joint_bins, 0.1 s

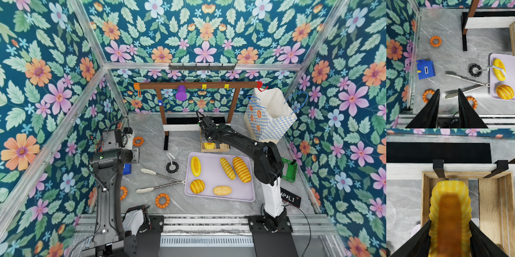R joints 38 120 101 -43 20 32, 436 -31 117, 54 1 -84, 3 -100 1, 58. L joints 14 57 70 -68 10 10, 239 339 257, 56 0 -83, 0 -100 0, 31. Camera -127 72 901, 63 -1 -78, 0 -100 1

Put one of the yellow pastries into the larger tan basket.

128 128 126 130 128 128 152 128 128 128 128 128 128 84
